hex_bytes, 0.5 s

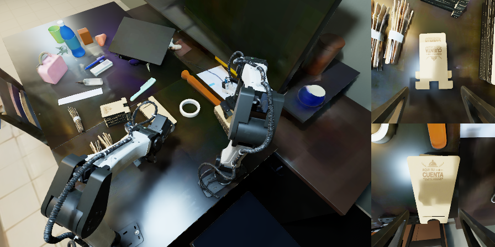R 218 657 470, 2 100 0, 89 -2 45, 94. L -166 720 331, -35 88 33, 69 1 72, 94. Camera 767, 1 85 53, 100 -1 0

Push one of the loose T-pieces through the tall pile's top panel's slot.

7F58057FC8008008000027FF80880D7E78067F5000
